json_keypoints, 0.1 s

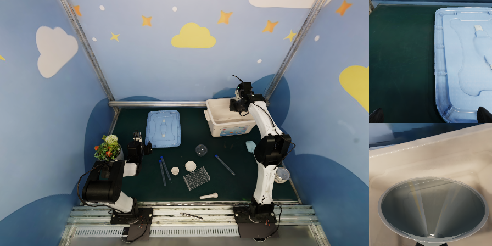R 550 -269 219, 60 1 -80, -8 -99 -7, 11. L 382 313 71, 87 9 -48, 10 -100 -1, 96. Camera -119 50 884, 64 -1 -77, -1 -100 0
{"right": {"points": [477.7, -270.5, 314.8, 550.7, -253.6, 219.8, 548.4, -284.5, 217.6]}, "left": {"points": [277.9, 301.7, 128.4, 388.1, 254.7, 69.9, 376.8, 370.4, 71.1]}}

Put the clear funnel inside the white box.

{"right": {"points": [512.6, -273.0, 233.3, 572.6, -255.1, 130.1, 572.3, -280.6, 128.7]}, "left": {"points": [277.9, 301.7, 128.5, 388.2, 254.8, 70.1, 376.8, 370.4, 71.3]}}
